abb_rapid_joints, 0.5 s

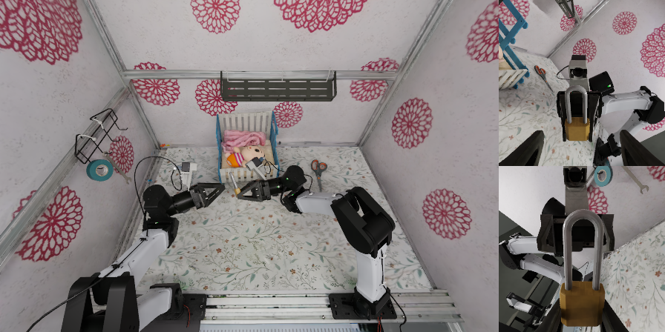R joints 34 120 67 67 -73 64, 294 89 228, -30 95 7, 61 25 -75, 35. L joints 2 72 29 46 66 -53, 300 155 265, 42 -91 2, -60 -26 75, 77. Camera -57 52 804, 64 1 -77, 0 -100 -1
T_ROB_R: MoveAbsJ [33.8,119.6,67.3,67.0,-72.9,64.2], vmax, fine, tool0;
T_ROB_R: g_MoveTo 35.4;
T_ROB_L: MoveAbsJ [1.8,71.5,29.2,45.8,66.3,-53.2], vmax, fine, tool0;
T_ROB_L: g_MoveTo 77.2;

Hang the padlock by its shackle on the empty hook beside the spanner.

T_ROB_R: MoveAbsJ [33.7,119.2,67.3,66.9,-73.0,64.4], vmax, fine, tool0;
T_ROB_R: g_MoveTo 0.1;
T_ROB_L: g_MoveTo 77.4;
